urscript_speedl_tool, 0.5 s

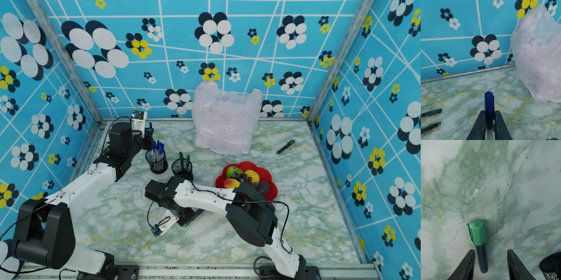R -109 834 309, 3 99 10, -66 -6 75, 36. L -240 645 576, 24 36 90, 97 0 -26, 10. Camera 885, -1 77 63, 100 1 0

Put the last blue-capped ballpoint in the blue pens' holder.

speedl(in_tool([0.000, 0.001, 0.000, 0.00, -0.01, 0.00]), a=5) # right
rq_move(155) # right
speedl(in_tool([0.001, 0.001, 0.001, 0.00, 0.01, 0.00]), a=5) # left
rq_move(255) # left
